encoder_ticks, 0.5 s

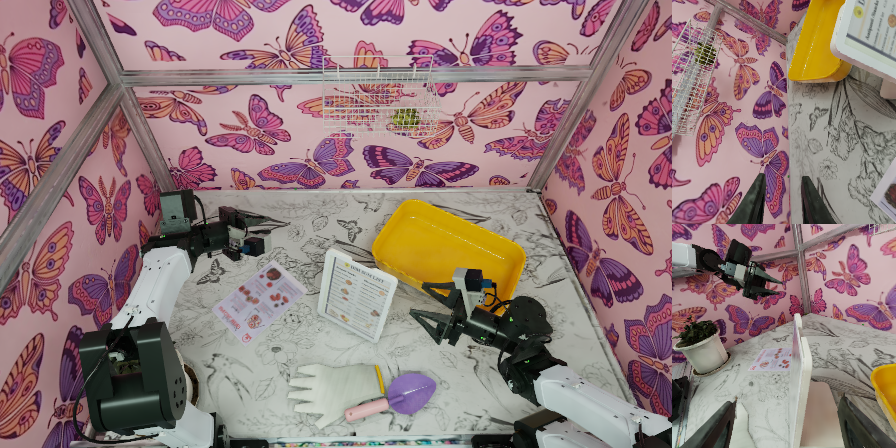R joints 19 58 12 44 -43 11, 244 -104 216, 48 87 -3, 85 -48 -23, 70. L joints 8 90 68 -21 59 101, 403 213 253, 48 -80 -35, -57 2 -82, 25. Camera -113 71 911, 62 -1 -79, -2 -100 0
2262,2713,2188,2551,1562,2175,70,2134,3070,2822,1805,2717,3194,25

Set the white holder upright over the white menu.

2254,2733,2182,2501,1558,2173,70,2134,3070,2822,1805,2717,3194,25
